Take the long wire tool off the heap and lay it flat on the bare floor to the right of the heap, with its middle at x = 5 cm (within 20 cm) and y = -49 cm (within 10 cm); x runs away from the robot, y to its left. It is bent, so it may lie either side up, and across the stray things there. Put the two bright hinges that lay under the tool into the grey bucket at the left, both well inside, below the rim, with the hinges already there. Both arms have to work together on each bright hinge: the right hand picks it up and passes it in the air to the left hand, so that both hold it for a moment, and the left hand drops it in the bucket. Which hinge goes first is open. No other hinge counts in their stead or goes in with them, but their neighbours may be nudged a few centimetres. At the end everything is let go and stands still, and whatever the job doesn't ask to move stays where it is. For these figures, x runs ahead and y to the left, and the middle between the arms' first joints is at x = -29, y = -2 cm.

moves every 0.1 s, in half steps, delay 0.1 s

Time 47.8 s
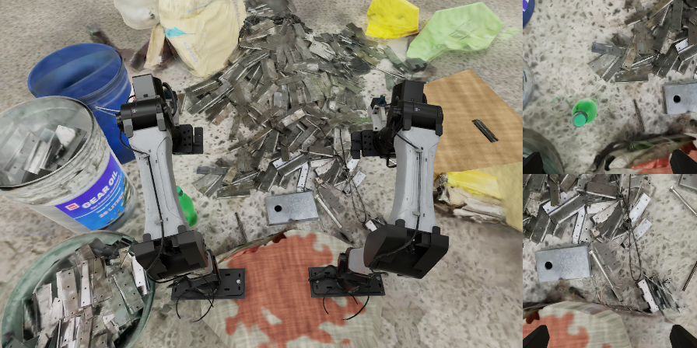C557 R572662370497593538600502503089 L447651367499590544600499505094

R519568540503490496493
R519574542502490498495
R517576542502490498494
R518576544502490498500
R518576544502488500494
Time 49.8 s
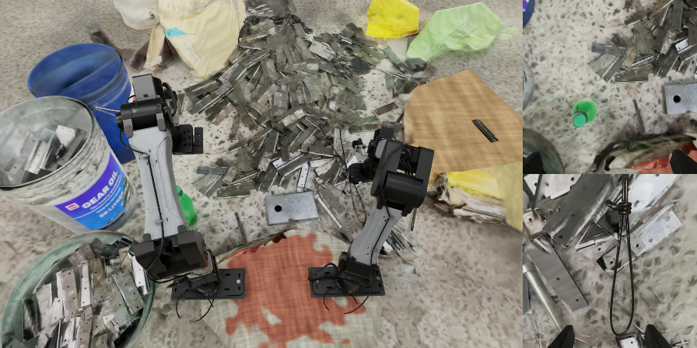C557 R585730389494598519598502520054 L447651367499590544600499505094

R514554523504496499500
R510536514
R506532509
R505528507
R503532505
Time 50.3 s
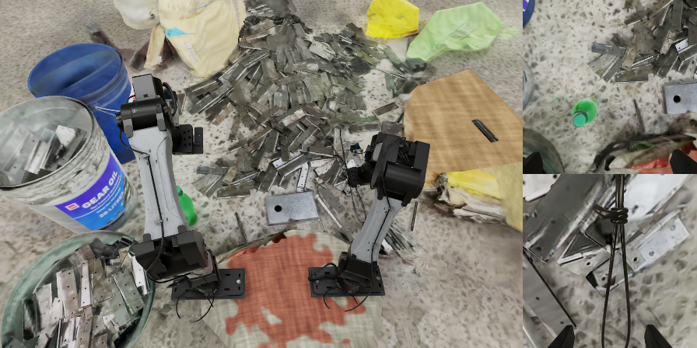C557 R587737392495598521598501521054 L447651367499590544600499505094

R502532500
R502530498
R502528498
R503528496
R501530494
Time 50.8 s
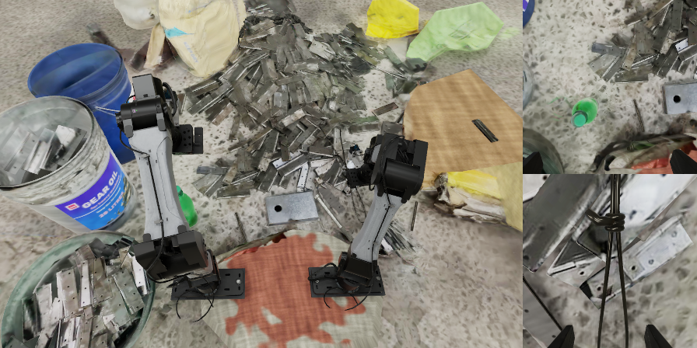C557 R588741394495597522598500521054 L447651367499590544600499505094

R499524494
R499518494
R499514492
R498512491
R498514489
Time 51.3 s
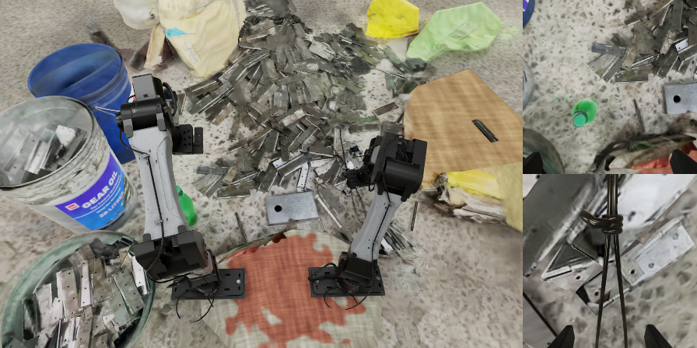C557 R588742394495597523598500521054 L447651367499590544600499505094

R498514489
R498512489
R498514489
R498514489
R498514489
R498514489
R498514489
R496510491
R495506493
R496502497
R496502497
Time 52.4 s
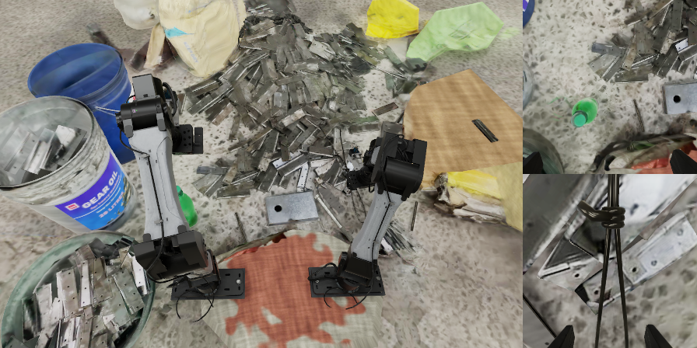C557 R588744393495598521598500521054 L447651367499590544600499505094

R496502497
R496502497
R496502497
R496502497
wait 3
R500512498502496500500
R503524496502494500500
R503532496
R504532501
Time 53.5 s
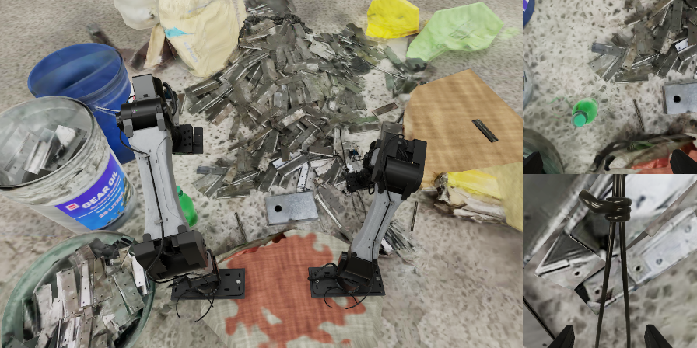C557 R588748391494598520597501523054 L447651367499590544600499505094

R501522506
R502516511
R502514509
R502514509
R501516504
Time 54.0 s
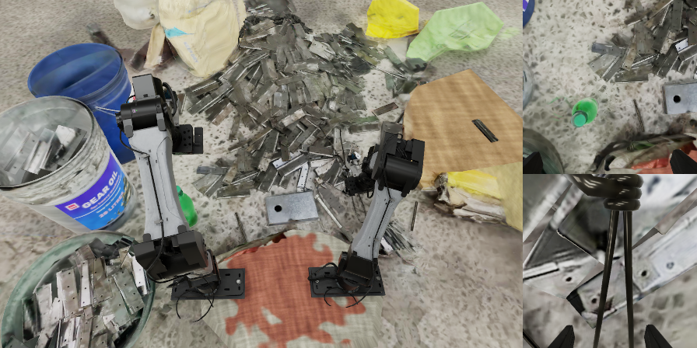C557 R588752392494598521597501524054 L447651367499590544600499505094

R501512504
R501506504
R501502504
R501498504502500500460
R499500504500500500460
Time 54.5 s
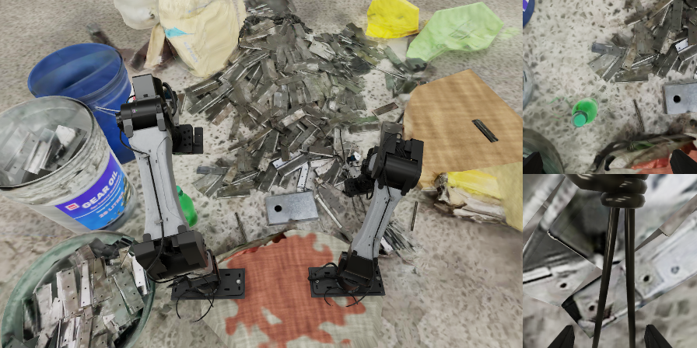C557 R588754392494598521597501524034 L447651367499590544600499505094

R500500502500500500467
R500500502500500502472
R500500502500500502472
R498500502500500502472
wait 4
R501480504
R503462507
R508428512
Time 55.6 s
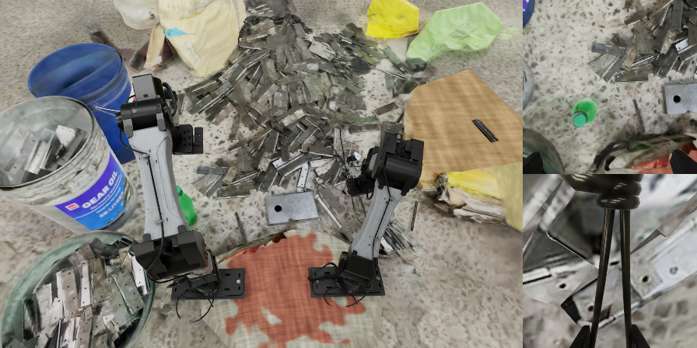C557 R588753392493598521597502524030 L447651367499590544600499505094

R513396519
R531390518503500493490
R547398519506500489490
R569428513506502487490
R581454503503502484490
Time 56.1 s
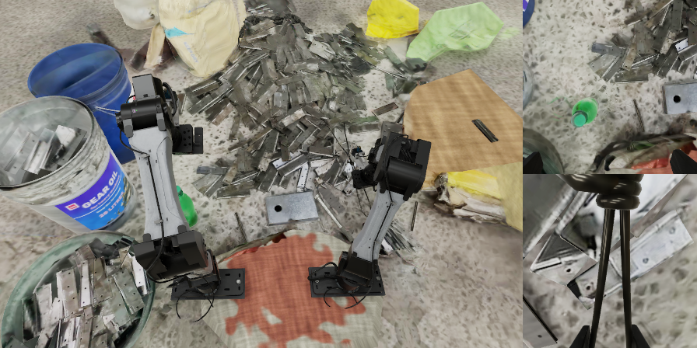C557 R593742393493598520597502523030 L447651367499590544600499505094

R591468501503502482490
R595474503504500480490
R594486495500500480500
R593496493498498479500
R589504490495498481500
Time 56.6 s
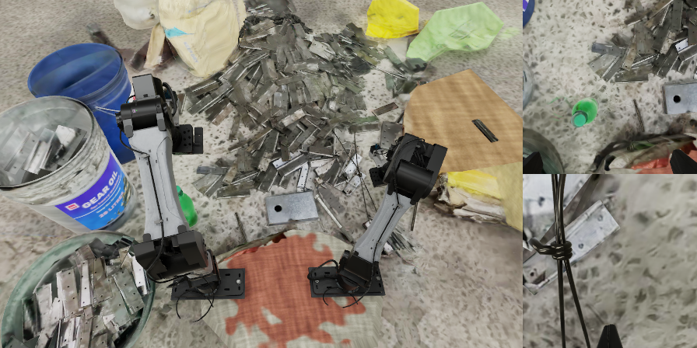C557 R612739393502598522598494520000 L447651367499590544600499505094

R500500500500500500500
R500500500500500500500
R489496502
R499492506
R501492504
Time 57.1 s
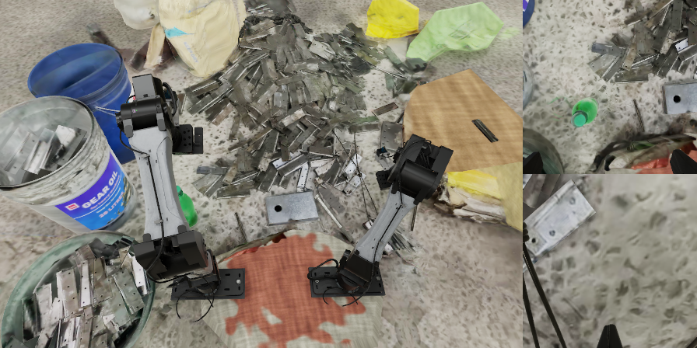C557 R614741391502598521598494520002 L447651367499590544600499505094

R501492504
R489492504503502496514
R477492502503502496510
R459492501505502495528
R452484505507504493520
R459472513512504490511
R483462523514506488500
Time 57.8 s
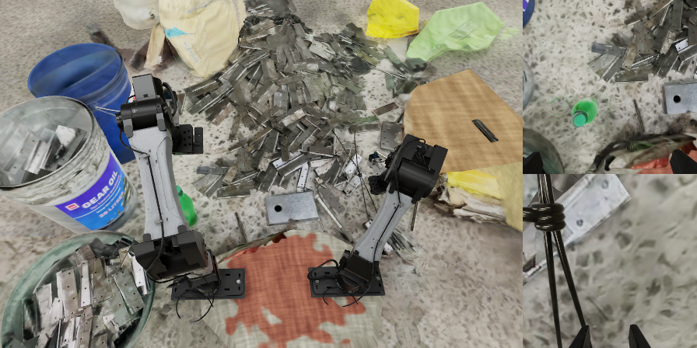C557 R604745388499598518598497521031 L447651367499590544600499505094

R495460526515508486522
R496464522513508486522
R489468514510506488511
R489468514510504488500
R493466517510504488500
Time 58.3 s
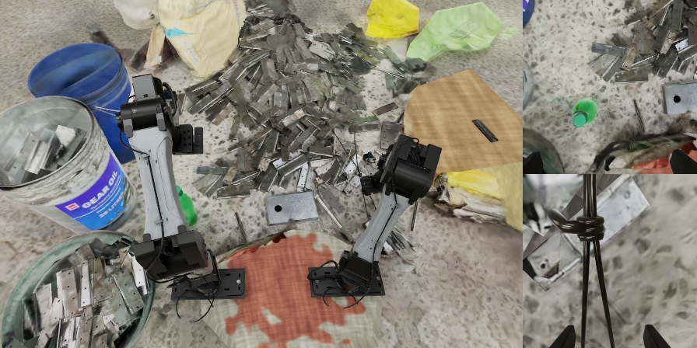C557 R601744388501598521598495519052 L447651367499590544600499505094

R495466517510506488500
R495468517510506488500
R499468516510504490500
R505468517508504489500
R509468518508504489500
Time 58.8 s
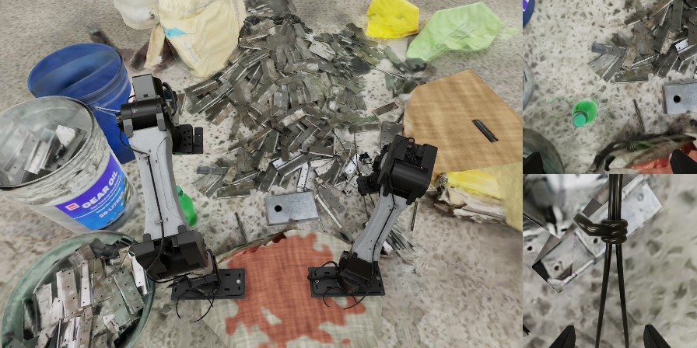C557 R598744388502598521598494518052 L447651367499590544600499505094

R509468518508504489500
R509466518510504490500
R509466518510502490500
R509468518508502489500
R507468516508502491500
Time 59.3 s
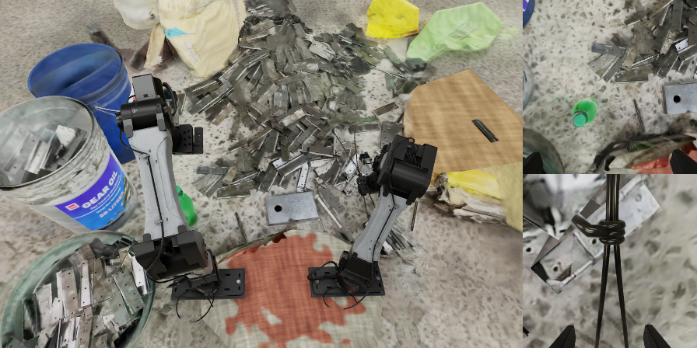C557 R598744388502598522598494518052 L447651367499590544600499505094

R507468516508502491500
R507468516508502491500
R507468516508502491500
R507468516508502491500
R506472513508502491500
R505484507503502494500
R504496503
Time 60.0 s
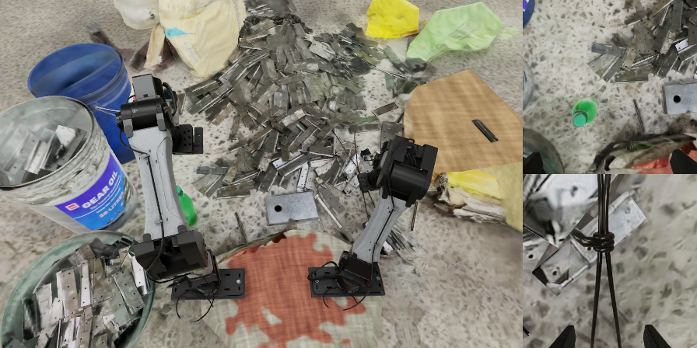C557 R599740390506597525598490517052 L447651367499590544600499505094

hold
hold
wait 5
R500512502
R500522502500500498500
R499536504
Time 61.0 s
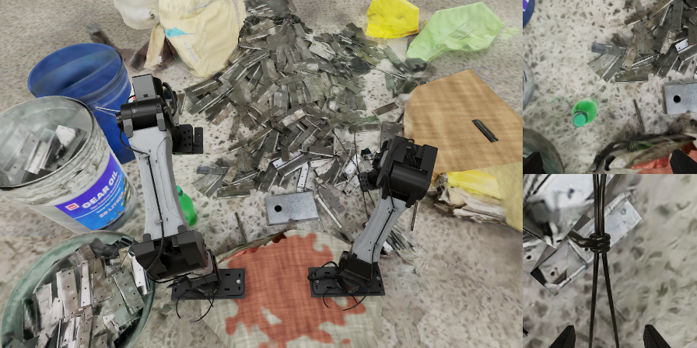C557 R599740390507597525598489516052 L447651367499590544600499505094

R499548504502502498500
R500552500
R499542496
R499534496
R499532494
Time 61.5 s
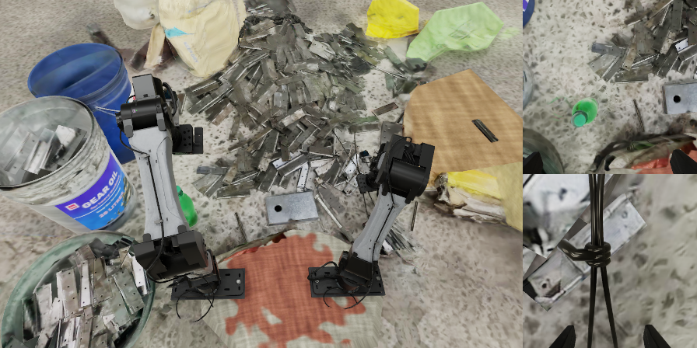C557 R600745392508596527598487515052 L447651367499590544600499505094

R498536491
R496540489
R496540489
R496540489
R496532489
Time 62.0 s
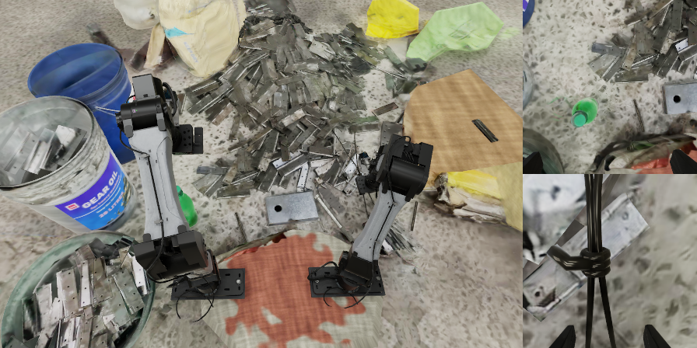C557 R600748392508596527598487515052 L447651367499590544600499505094

R496526489
R496522489498500500460
R496520489496500499460
R494522487496500499468
R496520487496500501479
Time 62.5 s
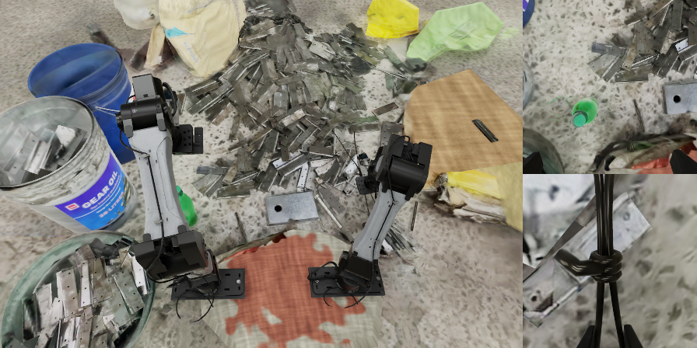C557 R600749392509596527598486515022 L447651367499590544600499505094

R496520487496500501479
R496520487496500501479
R496520487
R496520487
R496520487
R496520487
R496520487
R496518487
R496518487
R496518487
R498502489
R499486494
R502454498
R505422505
R520406512
R532402516
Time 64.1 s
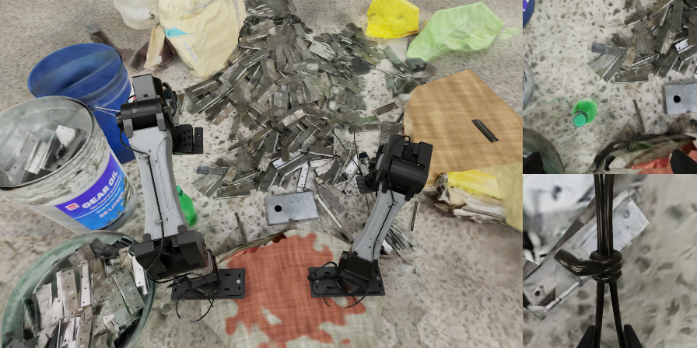C557 R600745392508597523598488516022 L447651367499590544600499505094

R554422524503500494490
R571444521503500493490
R588462518504498491490
R594480518502498490490
R587502514498496491490
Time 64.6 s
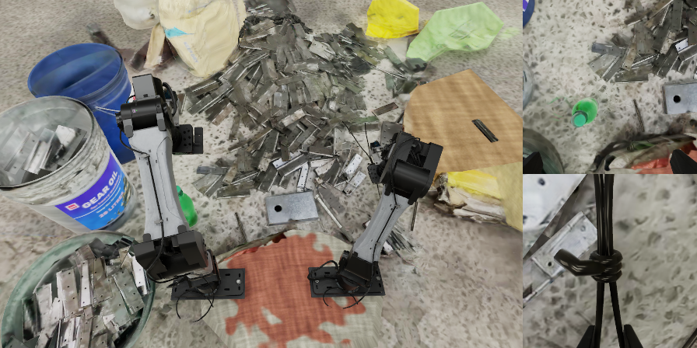C557 R612737397512596525598484514022 L447651367499590544600499505094

R579514511498496491490
R561522509498494491490
R551524510500494490490
R540526514502496490490
R536524517504496489490
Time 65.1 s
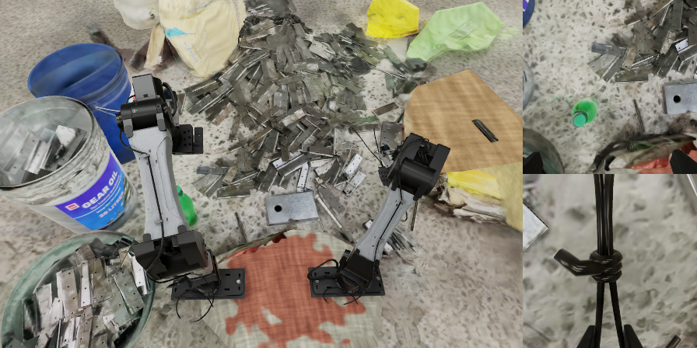C557 R622745396514597520597482516022 L447651367499590544600499505094

R535516521506498489490
R532500522508498489490
R532496522510498490490
R530494522510498492490
R529498520510500492490
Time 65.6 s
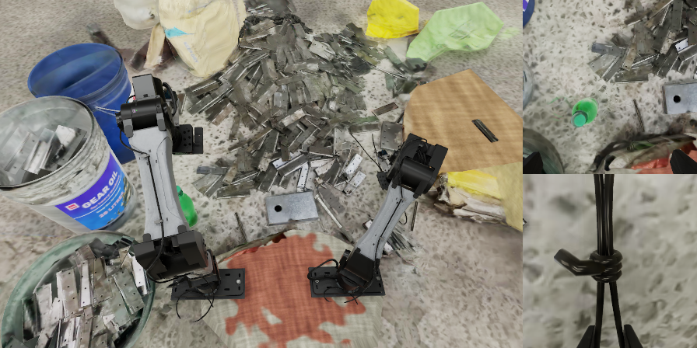C557 R623750397517597519596480517022 L447651367499590544600499505094

R528502515507500493490
R528502515507500493490
R526504513505500493490
R524504511505500493490
R521498508503500494490
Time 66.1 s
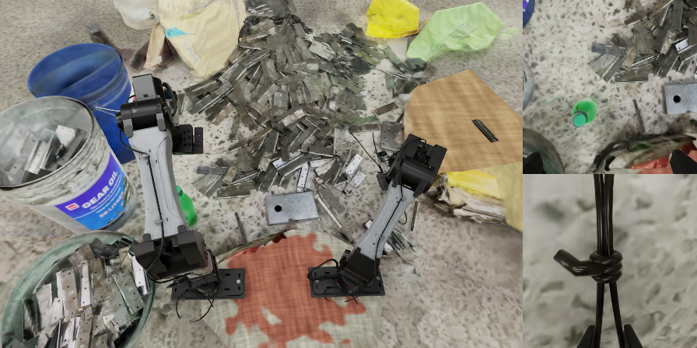C557 R624753398519596521596478517022 L447651367499590544600499505094

R519494508
R519494508
R517494507
R519494508503500496538
R519494508503500496538
R517494507503500496530
R517492507
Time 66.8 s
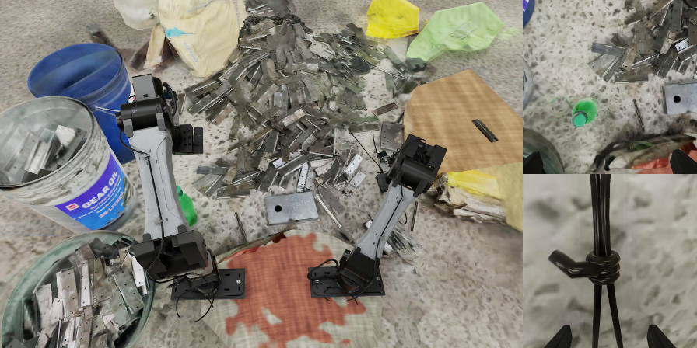C557 R625754398519596521596477517058 L447651367499590544600499505094

R517492507
R515492507
R515490507
R515492507
R515492507
R515492507
R515492507
R515492507
R513492506
R509494504
R506498501
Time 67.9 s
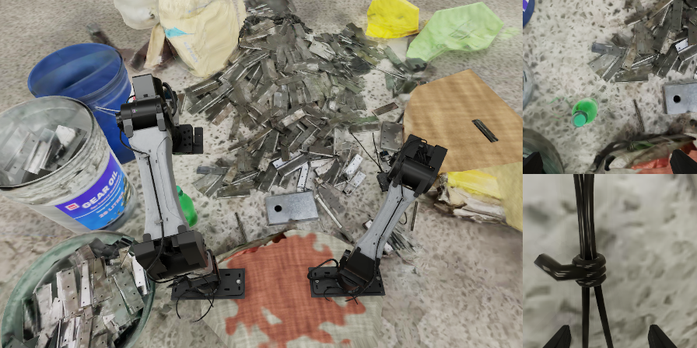C557 R627753398521595522596476516059 L447651367499590544600499505094

R502498500
hold
R501476504
R501454506
R498414512
R495378517
R484374530507508507500
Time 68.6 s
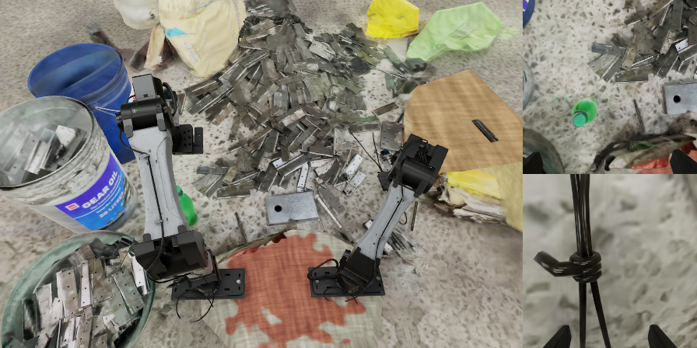C557 R627749398519596520596477517059 L447651367499590544600499505094

R477388536509518516500
R455430536509528528500
R431464532507534540500
R421482532508536546500
R418492534507538548500
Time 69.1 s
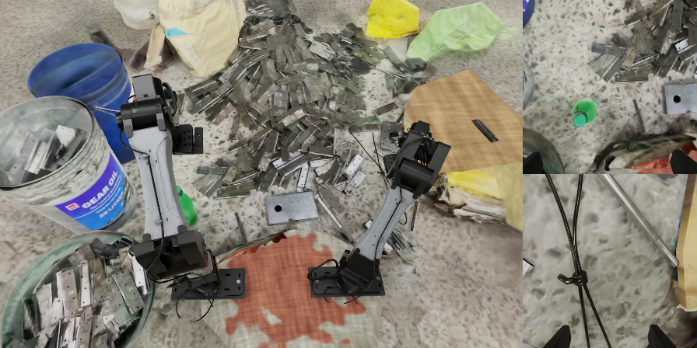C557 R624734407513596525599486501059 L447651367499590544600499505094

R418502536507540550500
R418508534505540552500
R418504538507540550500
R419500540507540550500
R421496542509542550500
